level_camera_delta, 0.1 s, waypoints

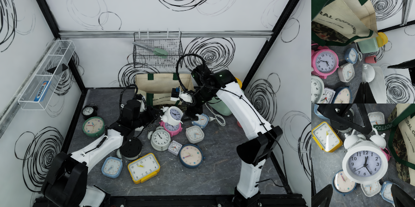R 132 614 463, -48 88 5, 15 2 99, 93. L 22 648 484, 72 34 60, 46 -89 -5, 4. Camera 886, 0 77 64, 100 0 0

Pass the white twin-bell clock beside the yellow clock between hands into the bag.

R570490490498520500501 L490480550482484485496
